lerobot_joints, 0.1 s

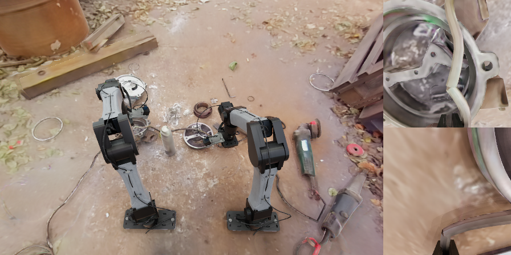R joints 14 113 73 -51 0 -90, 335 -120 19, -2 -1 -100, 97 23 -2, 7. L joints 20 117 100 -74 0 84, 364 332 114, -1 0 -100, -90 -43 1, 7. Camera -149 48 908, 55 0 -84, 1 -100 1
{"right_j1.pos": 13.7, "right_j2.pos": 113.2, "right_j3.pos": 72.8, "right_j4.pos": -50.9, "right_j5.pos": 0.3, "right_j6.pos": -90.0, "right_grip.pos": 8, "left_j1.pos": 20.0, "left_j2.pos": 116.7, "left_j3.pos": 100.3, "left_j4.pos": -74.2, "left_j5.pos": -0.3, "left_j6.pos": 84.5, "left_grip.pos": 8}

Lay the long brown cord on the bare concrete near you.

{"right_j1.pos": 13.7, "right_j2.pos": 111.0, "right_j3.pos": 75.7, "right_j4.pos": -55.7, "right_j5.pos": 0.3, "right_j6.pos": -90.0, "right_grip.pos": 0, "left_j1.pos": 20.0, "left_j2.pos": 116.6, "left_j3.pos": 104.3, "left_j4.pos": -78.3, "left_j5.pos": -0.4, "left_j6.pos": 84.4, "left_grip.pos": 0}
